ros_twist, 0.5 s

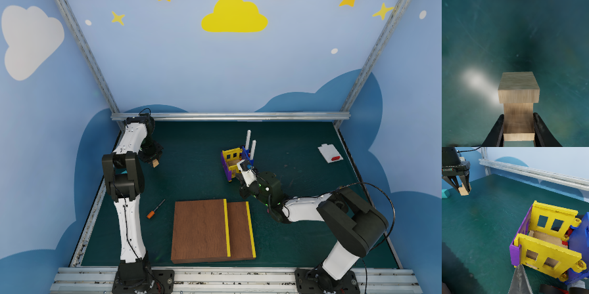R 352 -20 115, 72 60 -34, 64 -77 0, 0. L 461 346 58, 0 1 -100, 75 -66 -1, 28. Camera -126 36 892, 63 1 -78, 0 -100 -1

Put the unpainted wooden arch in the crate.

right_twist: {linear: {x: 0.000, y: 0.000, z: 0.000}, angular: {x: 0.00, y: 0.00, z: 0.00}}
right_gripper: {position: 0.000}
left_twist: {linear: {x: 0.000, y: -0.050, z: 0.036}, angular: {x: -0.01, y: 0.01, z: -0.66}}
left_gripper: {position: 0.000}
